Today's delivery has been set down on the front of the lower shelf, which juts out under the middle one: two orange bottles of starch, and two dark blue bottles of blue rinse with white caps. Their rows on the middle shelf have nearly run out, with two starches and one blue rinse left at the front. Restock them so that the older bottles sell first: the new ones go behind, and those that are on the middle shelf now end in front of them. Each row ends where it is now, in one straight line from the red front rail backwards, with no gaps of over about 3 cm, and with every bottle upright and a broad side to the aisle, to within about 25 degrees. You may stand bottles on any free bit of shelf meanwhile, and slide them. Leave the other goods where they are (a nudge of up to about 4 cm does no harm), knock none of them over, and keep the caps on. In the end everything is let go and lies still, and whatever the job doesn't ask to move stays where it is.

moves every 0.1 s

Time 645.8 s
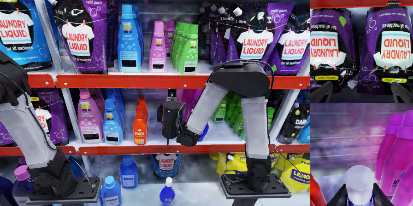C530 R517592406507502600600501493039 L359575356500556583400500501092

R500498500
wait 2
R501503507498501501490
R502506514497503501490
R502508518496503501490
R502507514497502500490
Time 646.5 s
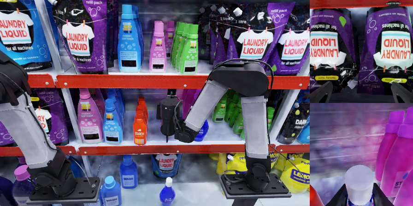C530 R518592410510504599599503490039 L359575356500556583400500501092

R502509511495502499490
R501508509495503499490
R502507510494503500490
R503504509495503500490
R505505506494505500490
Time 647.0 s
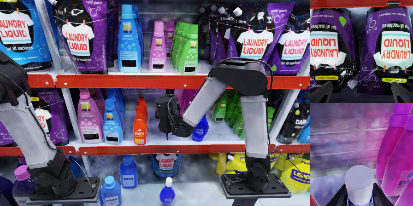C530 R517596414512511599599502488039 L359575356500556583400500501092

R506504504493506500490
R506504501492507500490
R508506499491507499490
R510505498493506498490
R511505497495505497490
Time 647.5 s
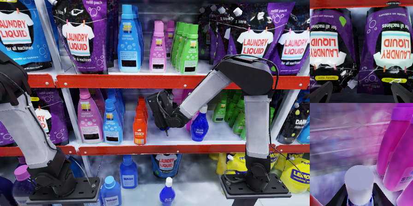C530 R515596415516519597599504483039 L359575356500556583400500501092

R512505497497504496490
R511504497498504496490
R511504497498503495490
R511504497498503495490
R511504497498503495490
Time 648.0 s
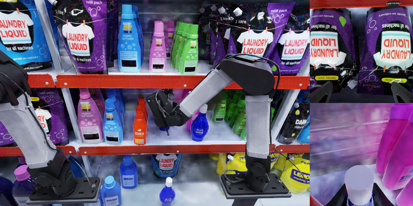C530 R516596415516520597598505482039 L359575356500556583400500501092

R510504497498503495490
R510504497499502495490
R510504497499502495490
R510504497499502494490
R510504497499502494490
R510504497499502495490
R510504497499502495490
R510504497499502495490
R510504497499502495490
R510504497499502494490
R510504497499502495490
R510504497499502495490
R510504497499502495490
R510504497499502495490
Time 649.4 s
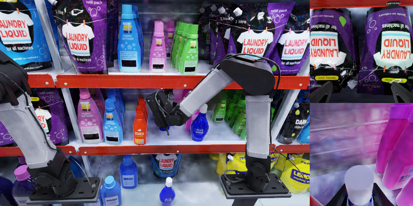C530 R516596415517520597598505482039 L359575356500556583400500501092

R510504497499502495490
R509504498499502495490
R508504498499502495490
R508504498499502495490
R508504498499502495490
R508504498499502495490
R508504498499502495538
R508504498499502495538
R507504499499502496531
